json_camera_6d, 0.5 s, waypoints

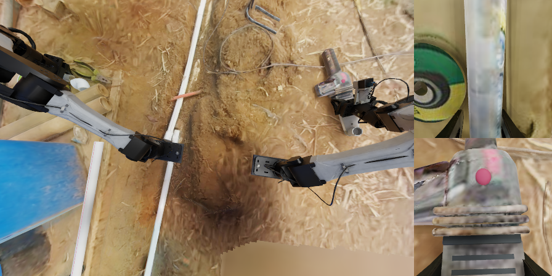R 616 -178 614, -1 -63 77, 95 -23 -18, 66. L -630 -268 610, -16 7 99, 22 -97 11, 42. Camera 649, -7 -6 -100
{"right": {"position": [0.616, -0.178, 0.614], "rotation": [-0.298, -0.738, -0.605, 0.955, -0.235, -0.184], "gripper": 0.066}, "left": {"position": [-0.630, -0.268, 0.610], "rotation": [-0.963, -0.232, -0.135, 0.218, -0.970, 0.106], "gripper": 0.042}}

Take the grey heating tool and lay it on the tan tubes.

{"right": {"position": [0.618, -0.192, 0.586], "rotation": [-0.330, -0.681, -0.653, 0.944, -0.250, -0.216], "gripper": 0.025}, "left": {"position": [-0.624, -0.282, 0.550], "rotation": [-0.935, -0.251, -0.249, 0.232, -0.967, 0.104], "gripper": 0.041}}
